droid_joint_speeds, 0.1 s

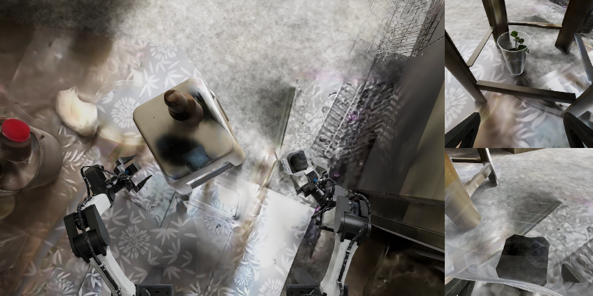R joints -13 165 55 75 -40 -25, 431 -290 -331, 76 48 -44, 54 -84 1, 94. L joints 23 151 72 13 57 62, 446 336 -288, 53 -69 -50, -79 -61 -1, 93. Camera 433 17 1220, 6 1 -100, 0 -100 -1

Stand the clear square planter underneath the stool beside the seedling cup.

[0.12, 0.01, 0.01, 0.08, 0.27, 0.21, 0.00, 0.00, 0.00, 0.00, 0.00, 0.00, 0.00, 0.00]
